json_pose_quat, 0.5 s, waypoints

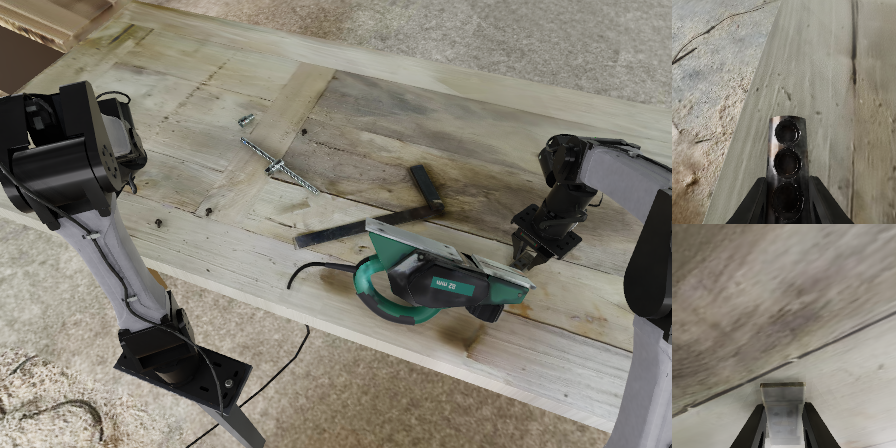R 391 -188 14, -12 5 -99, -53 -85 2, 27. L 224 647 46, -16 71 -69, 98 20 -1, 32. Camera -118 -1 705, 55 20 -81, 34 -94 0
{"right": {"position": [0.391, -0.188, 0.014], "rotation": [0.008, -0.959, 0.276, 0.064], "gripper": 0.027}, "left": {"position": [0.224, 0.647, 0.046], "rotation": [0.310, -0.583, -0.710, -0.245], "gripper": 0.032}}

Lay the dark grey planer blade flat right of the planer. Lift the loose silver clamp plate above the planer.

{"right": {"position": [0.371, -0.235, 0.057], "rotation": [0.010, -0.981, 0.187, 0.059], "gripper": 0.000}, "left": {"position": [0.236, 0.594, 0.105], "rotation": [0.316, -0.608, -0.663, -0.301], "gripper": 0.000}}
